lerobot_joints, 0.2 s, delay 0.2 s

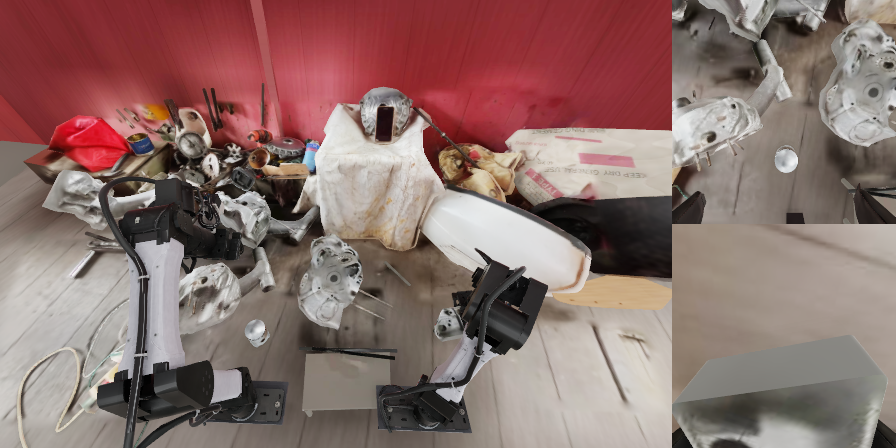R joints -36 109 57 -38 -1 49, 253 -404 80, 2 1 -100, -99 -10 -2, 92. L joints 14 77 98 -85 7 12, 271 276 417, 48 -1 -88, 0 -100 1, 92. Camera -124 -36 943, 68 5 -74, 4 -100 -3
{"right_j1.pos": -35.5, "right_j2.pos": 109.0, "right_j3.pos": 57.3, "right_j4.pos": -38.4, "right_j5.pos": -1.0, "right_j6.pos": 49.1, "right_grip.pos": 100, "left_j1.pos": 13.6, "left_j2.pos": 76.6, "left_j3.pos": 98.4, "left_j4.pos": -84.7, "left_j5.pos": 7.5, "left_j6.pos": 12.2, "left_grip.pos": 100}

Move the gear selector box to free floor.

{"right_j1.pos": -50.9, "right_j2.pos": 102.8, "right_j3.pos": 48.7, "right_j4.pos": -36.8, "right_j5.pos": -0.7, "right_j6.pos": 34.8, "right_grip.pos": 88, "left_j1.pos": 13.6, "left_j2.pos": 76.6, "left_j3.pos": 98.4, "left_j4.pos": -84.7, "left_j5.pos": 7.5, "left_j6.pos": 12.2, "left_grip.pos": 100}
